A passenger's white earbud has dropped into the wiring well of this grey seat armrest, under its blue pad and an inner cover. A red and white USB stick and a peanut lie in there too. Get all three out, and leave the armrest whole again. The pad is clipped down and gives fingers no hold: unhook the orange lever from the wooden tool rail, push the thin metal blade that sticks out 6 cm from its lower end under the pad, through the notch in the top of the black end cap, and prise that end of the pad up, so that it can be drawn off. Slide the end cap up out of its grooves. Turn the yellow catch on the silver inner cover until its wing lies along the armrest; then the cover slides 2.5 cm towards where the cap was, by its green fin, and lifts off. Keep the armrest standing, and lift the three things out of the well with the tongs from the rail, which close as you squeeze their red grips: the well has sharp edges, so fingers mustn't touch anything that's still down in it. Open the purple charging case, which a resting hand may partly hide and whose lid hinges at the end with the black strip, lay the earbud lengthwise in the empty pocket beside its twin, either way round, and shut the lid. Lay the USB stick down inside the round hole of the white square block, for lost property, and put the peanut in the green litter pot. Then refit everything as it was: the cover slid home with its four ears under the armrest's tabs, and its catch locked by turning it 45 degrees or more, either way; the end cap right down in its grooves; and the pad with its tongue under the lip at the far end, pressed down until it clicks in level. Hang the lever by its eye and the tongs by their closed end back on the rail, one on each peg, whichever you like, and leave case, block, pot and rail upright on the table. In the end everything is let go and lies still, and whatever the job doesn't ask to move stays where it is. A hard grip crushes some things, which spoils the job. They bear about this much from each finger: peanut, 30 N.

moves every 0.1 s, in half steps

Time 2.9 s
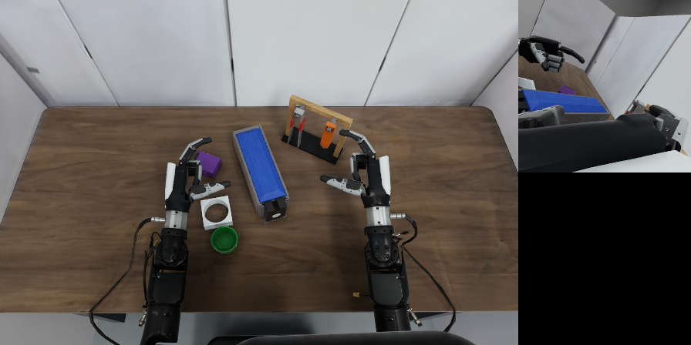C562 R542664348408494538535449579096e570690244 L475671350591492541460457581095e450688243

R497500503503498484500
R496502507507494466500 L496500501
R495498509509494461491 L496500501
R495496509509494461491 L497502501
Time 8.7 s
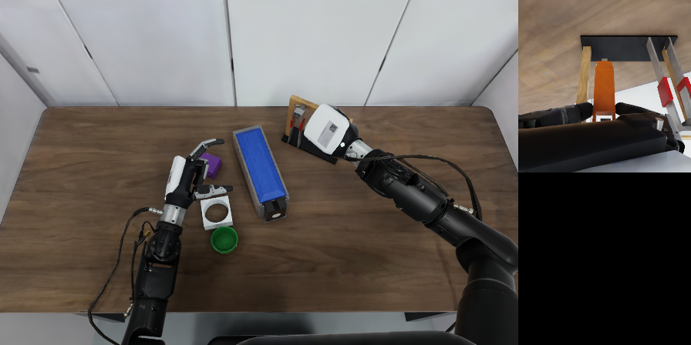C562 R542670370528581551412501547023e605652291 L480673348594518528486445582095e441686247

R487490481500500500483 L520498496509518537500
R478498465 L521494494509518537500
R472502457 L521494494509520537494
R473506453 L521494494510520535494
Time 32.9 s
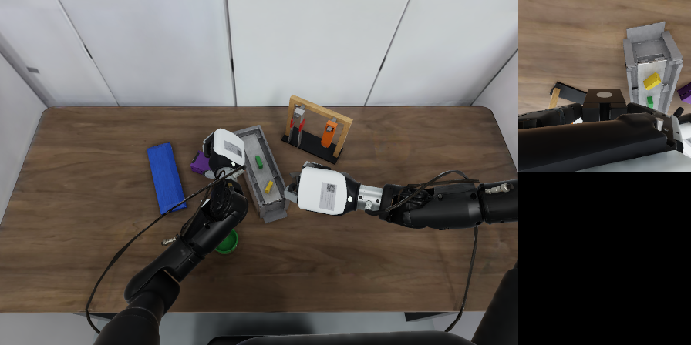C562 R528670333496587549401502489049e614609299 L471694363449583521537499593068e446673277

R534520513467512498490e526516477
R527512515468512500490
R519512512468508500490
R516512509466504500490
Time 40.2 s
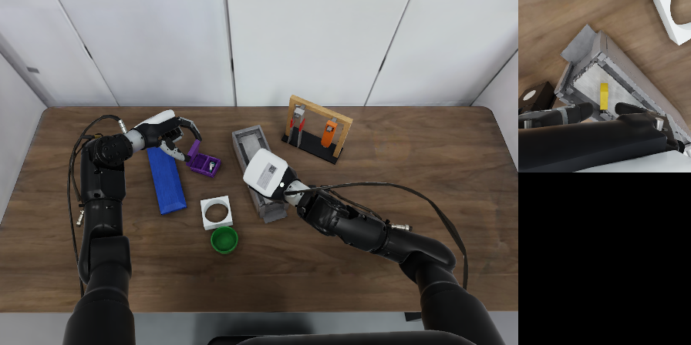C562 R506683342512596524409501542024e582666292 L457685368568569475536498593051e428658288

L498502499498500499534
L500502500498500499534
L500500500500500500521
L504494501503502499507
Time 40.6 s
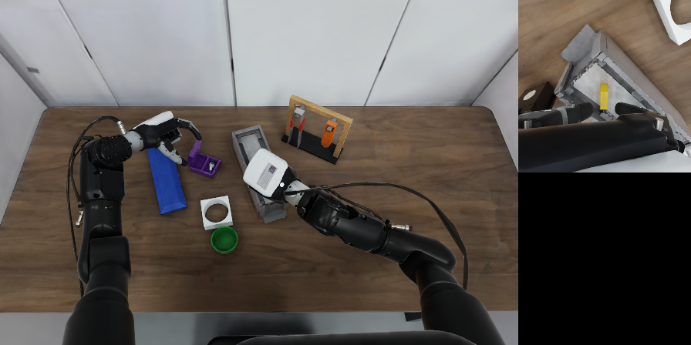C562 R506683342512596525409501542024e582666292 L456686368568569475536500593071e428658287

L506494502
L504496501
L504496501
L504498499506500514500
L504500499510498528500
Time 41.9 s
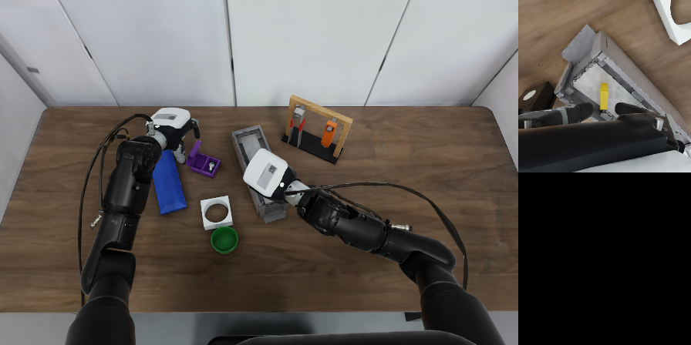C562 R506683342512596525409501542024e582666292 L456686369520598494534499594072e428663283

L512504495506502519480
L510504495501502504480
L501502498500500500492
hold
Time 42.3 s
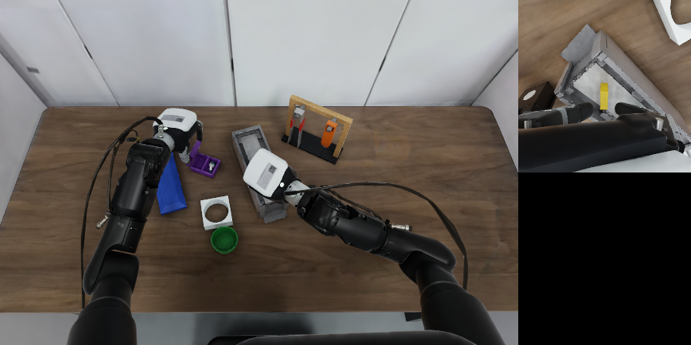C562 R506683342512596525409501542024e582666292 L458687368515599496535499594059e429664283

hold
hold
L500500500500500500460
L500500500500500500460
L500500500500500500460
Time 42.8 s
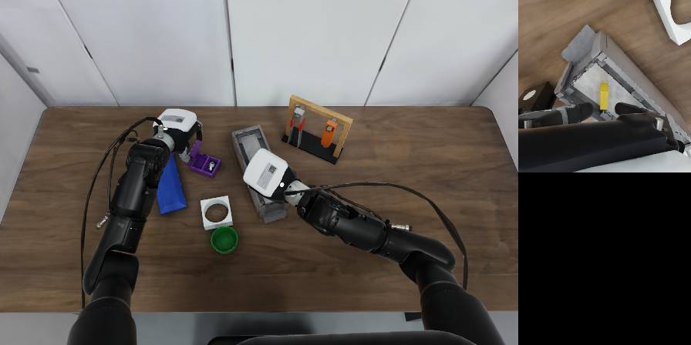C562 R506683342512596525409501542024e582666292 L458687368515599496535499594051e429664283

L500500500500500500460
L500500500500500500460
L491500503495500488490
L484498505491500476490
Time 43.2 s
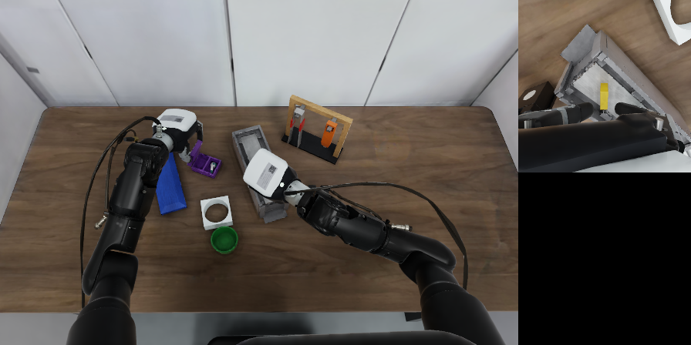C562 R506683342512596525409501542024e582666292 L458687368520598494536499593051e428663283

L477498507488498471490
L474498508488498471490
L475500507488498471490e479478508
L475502507488498471490
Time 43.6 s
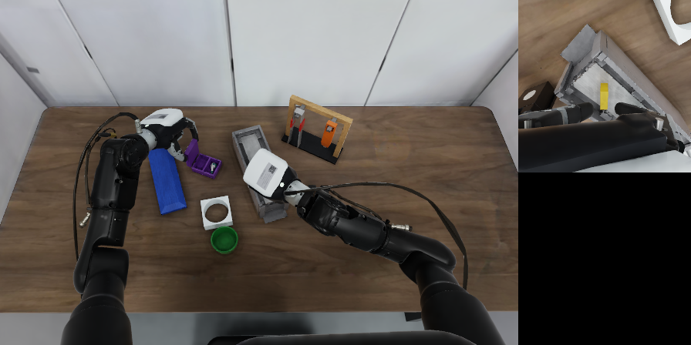C562 R506683342512596525409501542024e582666292 L455686369541590486535499594051e425660284

L475504507488500473490
L477504507488500473490
L483502507493498483490
L484502505494498481490
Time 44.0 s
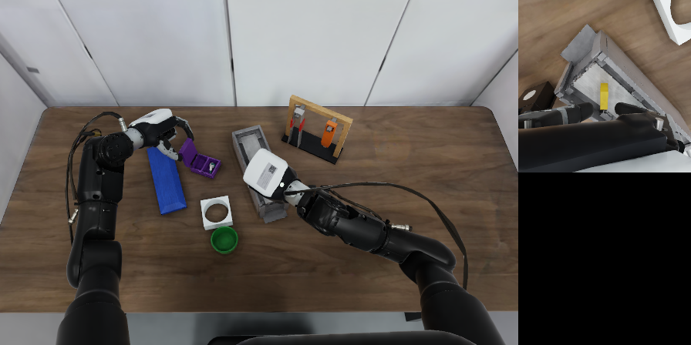C562 R506683342512596525409501542024e582666292 L452687370555581480535499594051e424657286

L486504506491500476490
L486504506492498480490
L491502503496498492490
hold
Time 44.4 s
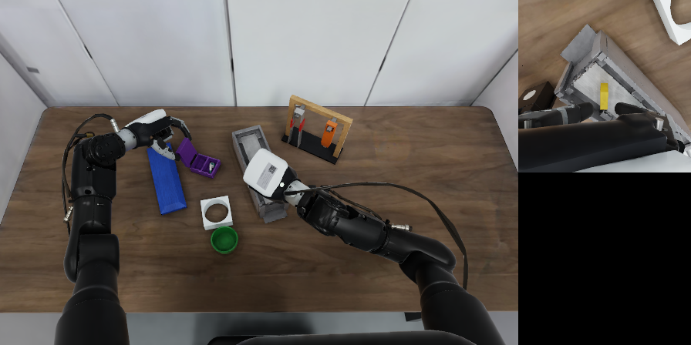C562 R506683342512596525409501542023e582666292 L450687370564574477534500594051e423655288

hold
hold
R500508500 L498500499500500500533
R501518498 L497500501500500500533
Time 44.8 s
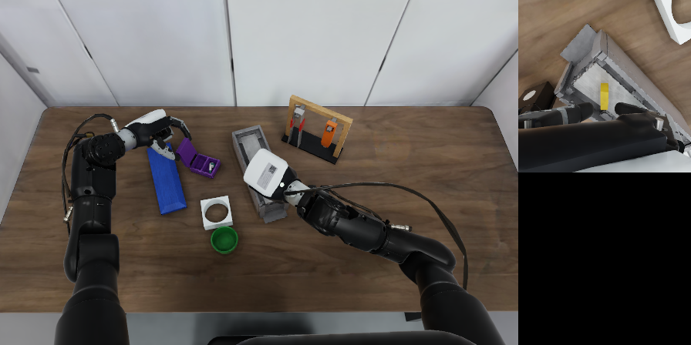C562 R506684342512596525409501542023e582666291 L450688370564574477534500594059e423654288

R501524498500500500493 L491486503500500500519
R501526496500498500493 L486470506500502500506
R499518497 L489456507
R501512498 L496452507
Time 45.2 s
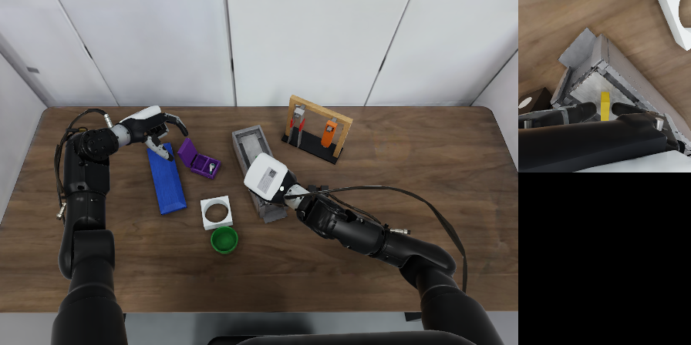C562 R506688341512596524409501542017e583668289 L447683370563574476535501594069e421652289

R500504500e497510491 L501460504
Re497510491 L503472503e482488496
R500502500499500502486 L503478503e482490496
R500500500499500502486 L496484501
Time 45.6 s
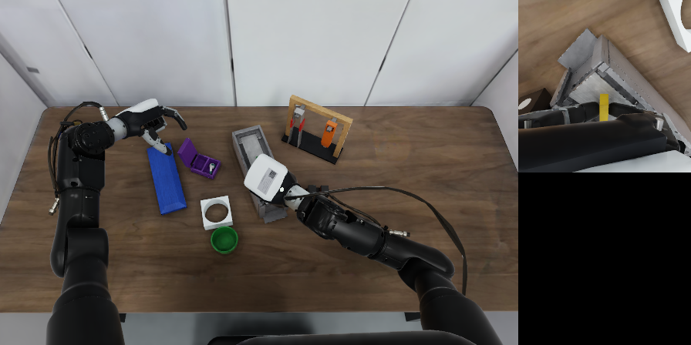C562 R506688341512596525409501541008e582669288 L447678371564574477534500594069e419650289

L500482500
L504480499
L504486499
R500500500500488500497 L504492501
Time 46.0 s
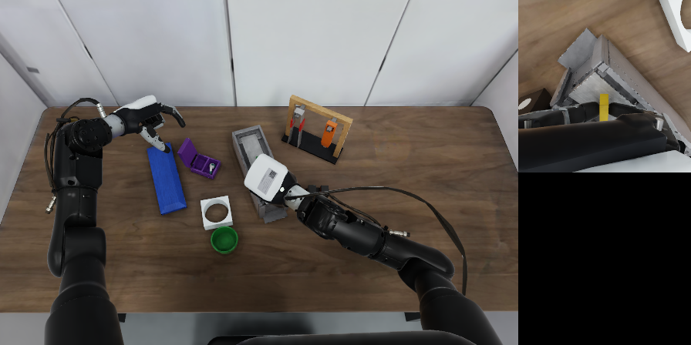C562 R506688341511596525408500540008e583668289 L447676371563574477534500594069e418649289

R501498503500474500497 L503496499
R501498503500468500497 L503496499e489494496
R503498503501468498497 Le487494496
R503498503501468498497
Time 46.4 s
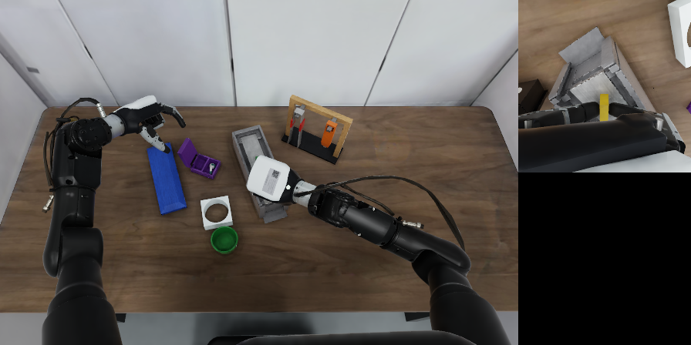C562 R506688341505596526402500520008e589663291 L447675371563574477535500594069e417648289

R503498503501468498497
R503498505501468498497e530440537 L504498501
R503498505501468498497e527432540 L504498501
R503498505501468498497
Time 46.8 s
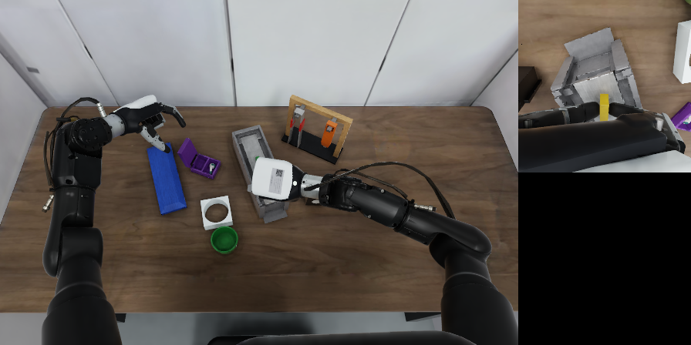C562 R506688341498596527400499497008e594654296 L447675371563574477535500594069e417648289

R504498508501468498497
R502498507501468498497e503440537
R502498507501468498497e500432540
R502498507501468496497
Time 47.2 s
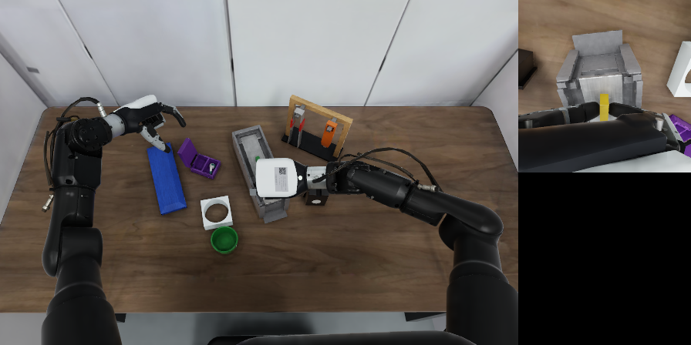C562 R506688341492596525403498475008e595644302 L447675371563574477535500594069e417648289

R501498504501468496497
R500498506503480497497
R502498507501494496497 Le490496497
R501498504 Le490496497
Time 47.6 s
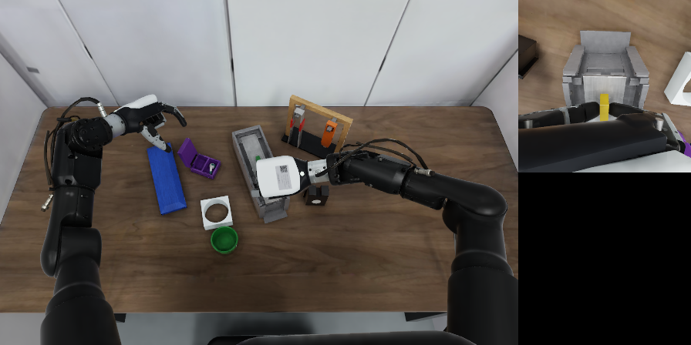C562 R506688342490596525407499464008e593636307 L448675371564573477535499594069e416648289

L496504499
hold
hold
hold
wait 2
